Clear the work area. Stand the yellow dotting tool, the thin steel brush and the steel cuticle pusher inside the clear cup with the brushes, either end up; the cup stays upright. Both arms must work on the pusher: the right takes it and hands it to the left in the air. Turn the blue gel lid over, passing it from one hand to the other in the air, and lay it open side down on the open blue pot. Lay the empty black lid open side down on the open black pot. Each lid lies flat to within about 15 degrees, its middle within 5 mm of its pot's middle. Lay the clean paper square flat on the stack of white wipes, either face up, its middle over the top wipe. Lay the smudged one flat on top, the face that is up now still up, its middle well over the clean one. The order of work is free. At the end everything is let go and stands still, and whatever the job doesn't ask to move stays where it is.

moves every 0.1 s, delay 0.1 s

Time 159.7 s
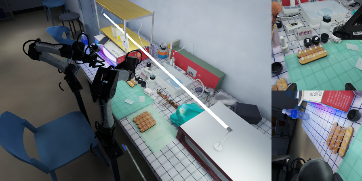C544 R472679491459537583549586486038 L444677499592538507513489401055

R501529523493503470500 L473511526499492522500
R501528523493503470500 L473509525499493521500
R503527524493503470500 L473508523499494521500
R504526524494503470500 L473510523499495522500
R504527524494503470500 L473511521499496523500
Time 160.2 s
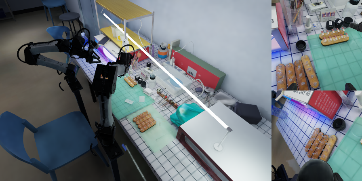C544 R468686500474553581574565481038 L435678512580557519529491405055

R504528524494503469500 L474510520499497522500
R505529526494503469500 L474508519499498522500
R505530527494503469500 L474507520499497521500
R507534528494504470500 L482505512500500516500
R508534526495504473500 L489504503500503511500
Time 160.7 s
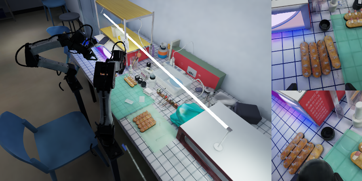C544 R466694509492563578591537479038 L425681522562574527542498409055

R509532521496504477500 L495502497500504506500
R509527517497503480500 L498499498499503504500
R509520516498503483500 L500497499500502503500
R507515517499503485500 L500497499
R506513515500502488500 L501497499
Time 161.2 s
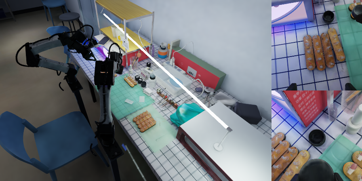C544 R466704516507567574596515478038 L423682522558578525540500408055

R505513512500502489500
R505514510500502490500
R504513512500502491500
R503512513501502491500
R503510513501502492500
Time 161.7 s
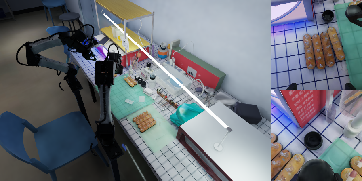C544 R466708518513567573597506478038 L423682522557579525540500408055

R503508510501502493500
R503506509502502495500
R503504507502502496500
R503505507502502496500
R503505507502502496500
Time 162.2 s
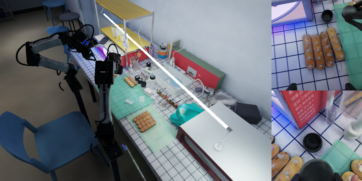C544 R466709519514567572597503478038 L423682522557579524539500408055

R503505507502502496500
R502504506502502497500
R501501504
R501498503
R501497502
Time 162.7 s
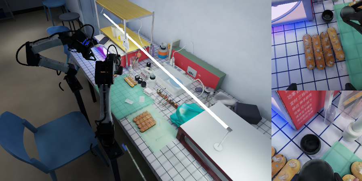C544 R467711521518566573597500476038 L423682522557579525539500408055

R501498501
hold
hold
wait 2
R500505511
R499508522
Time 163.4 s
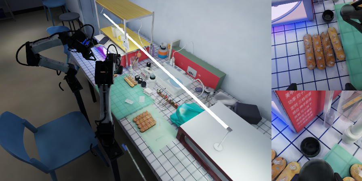C544 R467710522518565574597500476038 L423682522556579525540501408055

R500509520
R500514514496500500500
R500517509494500500500
R500515507495500500500
R500517504494500500500
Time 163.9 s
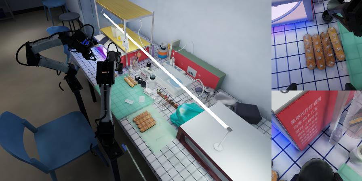C544 R467710532518562577597501476038 L423682522556579525540501408055

R500518502494500500500
R500517502494500500500
R500517499494500500500
R500518496494500500500
R500519494495500500500
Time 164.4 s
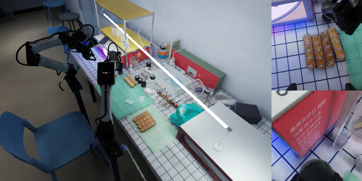C544 R467713536518562576597501476038 L423682522556579525540501408055

R500520494495500500500
R500517494496500500500
R500517494496500500500
R500517494496500500500
R500516494497500500500
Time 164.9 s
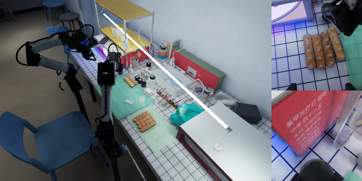C544 R467715536518564575597501476038 L423682522556579525540501408055

R500515495497500500500
R500514495497500500500
R500514494497500500500
R500514494497500500500
R500513494497500500500
R500513494497500500500
R500512495497500500500
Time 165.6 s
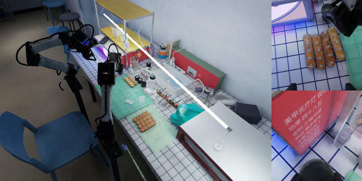C544 R467716535518564575597500476038 L423682522556579525540501408055

R500508497
R500503499
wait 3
R501499499
hold
hold
R501499499
hold
R501498499
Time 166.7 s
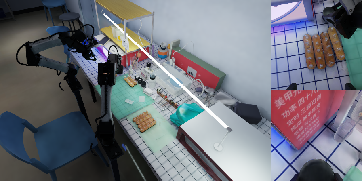C544 R467719534518566573597500476038 L423682522556579525540501408055

R501497500
R501497500
R501497501
R501497501
R501497501
R501497501
R500497501
R500497501
R500497501
R500497500
R500497501
R500497501
R500497501
R499497501
R499497501
R500497501
R500497501
R500497501
R500497501
R500497500
R499497501
R499497500
R500497500
R501496501
R501495502
R500495502
R499495502
R499497501
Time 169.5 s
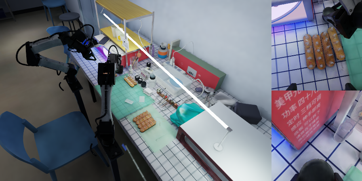C544 R467719534518566573597500476038 L423682522556579525540501408055

R500498500
R500498501
R500498501
R499498501
hold
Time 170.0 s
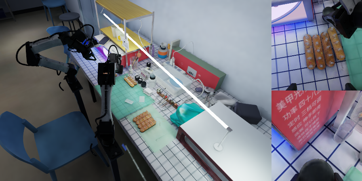C544 R467719534518566573597500476038 L423682522556579525540501408055

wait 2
R500501500
R500503500
R500503500500500500514
R499503500
R499503500500500500496
R500503500500500500490
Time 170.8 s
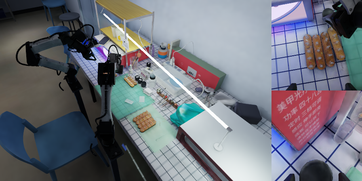C544 R467718534518566573597500476048 L423682522557579525540501408055

R500503500500500500495
R500503500
R500503500
R500503500
R500503500500500500510
R500503500500500500510
R500503500500500500505
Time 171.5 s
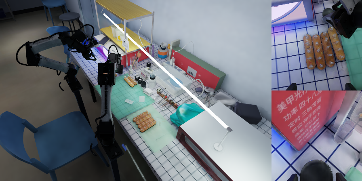C544 R467718534518566573597500476047 L423682522557579525540501408055

R500503500
R500503500
R500503500
R500503500
R500503499
R500503499
R500504499
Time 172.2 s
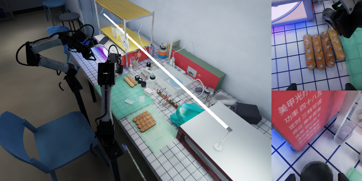C544 R467718535518565574597500476049 L423682522557579525540501408055

R500504498
R500504498
R500504498
R500503499
R500502499
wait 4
R497492488
R495482476
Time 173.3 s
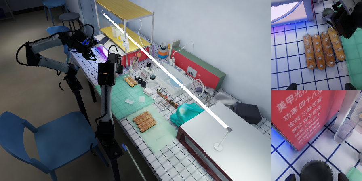C544 R467719534518566573597500476049 L423682522557579525540501408055

R501475465499499501500
R508466462500498501500
R509466472
R514468474502498500512
R519468474503498500512
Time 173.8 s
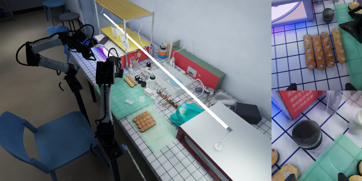C544 R468719519517571569598499478052 L423682522557579525540501408055

R522469469502497501506
R523469467502497501500
R523470468502496501500
R521472468502496501500
R520473468502495501500
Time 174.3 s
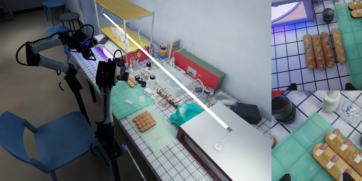C544 R477716504515574566598498479061 L423682522557579525540501408055

R520475467501495501500
R519476466501495500500
R519478465500495500500
R518481462499494501500
R518483462498494501500
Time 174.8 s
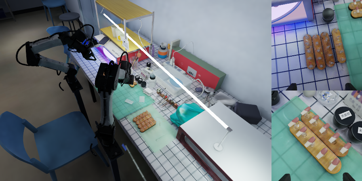C544 R487712491512575565598499483061 L423682522557579525540501408055

R518486459496494501500
R517488458496494501500
R516489458495493502500
R515491456495493502500
R514491456495493502500
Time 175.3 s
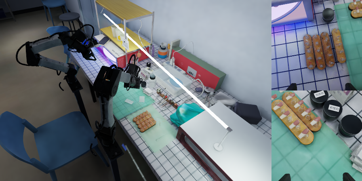C544 R497709476510577562599498486061 L423682522557579525540501408055

R512492455495493502500
R512493456495493503500
R511494456495493503500
R509496459495493503500
R502496468496493503500
